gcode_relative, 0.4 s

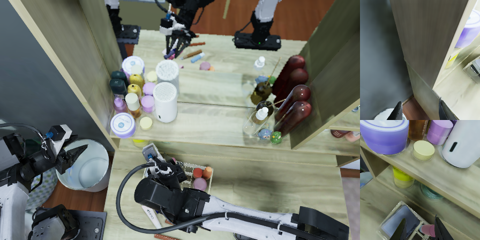R 206 39 153, 78 30 -55, 48 -85 21, 32. L 239 290 149, 67 -57 -48, -64 -77 1, 41. Camera 16 -23 896, 40 2 -92, 8 -100 1

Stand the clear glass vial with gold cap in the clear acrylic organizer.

T1 G91 G1 X-43.3 Y-12.3 Z-35.1 A-16.9 B20.5 C8.4 S28.0
T2 G91 G1 X0.0 Y0.0 Z0.0 A0.0 B0.0 C0.0 S40.4
